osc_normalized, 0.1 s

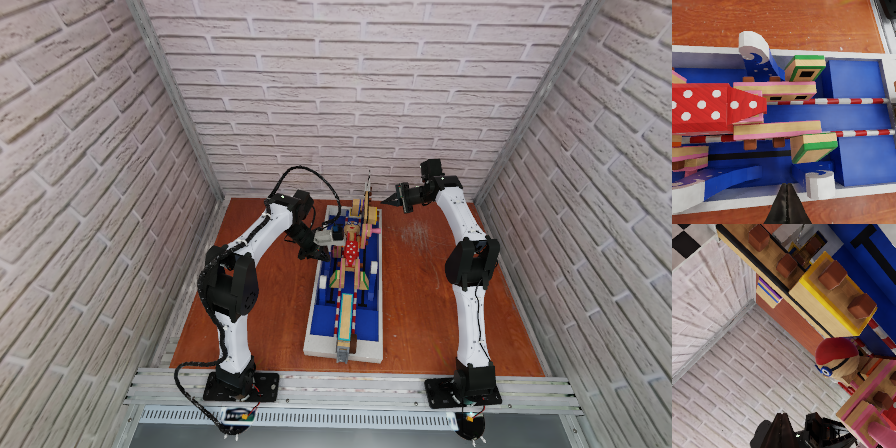R 543 -112 200, 21 83 -51, -73 -21 -65, 0. L 326 81 167, -18 -59 -78, -98 11 14, 0. Camera -118 50 890, 63 1 -78, 2 -100 1

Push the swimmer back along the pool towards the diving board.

[-0.042, -0.006, -0.019, 0.055, 0.138, -0.016, 1.00, 0.000, 0.000, 0.000, 0.000, 0.000, 0.000, 1.00]
